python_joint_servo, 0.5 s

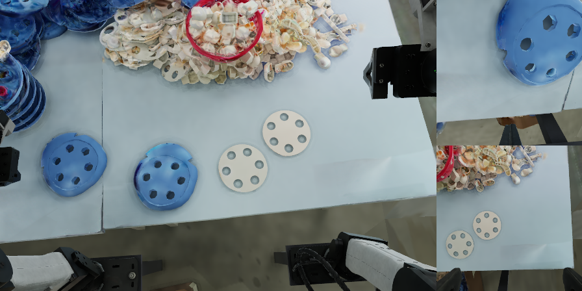R joints -13 78 99 -84 -7 -11, 278 -303 353, 46 2 -89, 0 -100 -2, 94. L joints 36 90 62 -65 3 35, 210 399 126, -1 -8 -100, 1 -100 8, 0. Camera 34 -17 829, 29 -1 -96, -6 -100 -1
right.servo_j([-0.228, 1.364, 1.730, -1.473, -0.123, -0.196])
right.gripper.move(0.094)
left.servo_j([0.622, 1.574, 1.086, -1.138, 0.060, 0.617])
left.gripper.move(0.000)

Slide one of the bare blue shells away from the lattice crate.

left.servo_j([0.420, 1.617, 1.105, -1.087, 0.043, 0.460])
left.gripper.move(0.062)
